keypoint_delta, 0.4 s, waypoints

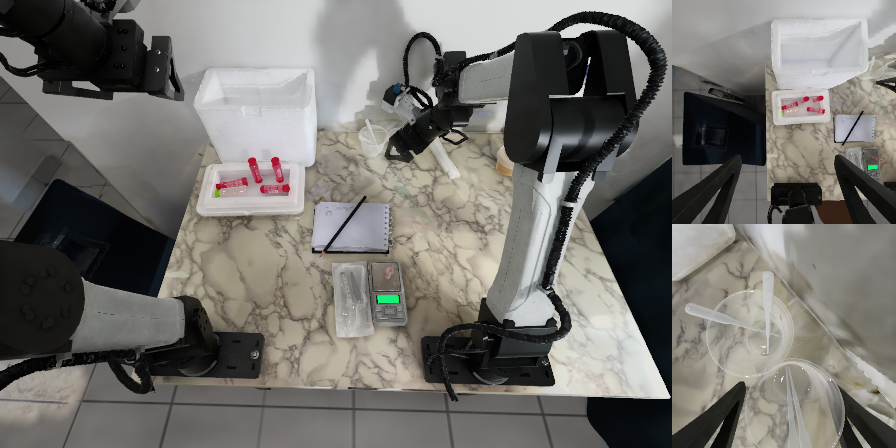R 145 543 553, -44 84 32, 64 4 77, 83. L -260 258 365, 2 90 44, 100 -1 -4, 94. Camera 573, -1 85 52, 100 1 0

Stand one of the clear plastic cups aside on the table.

R501499503509505506505500498
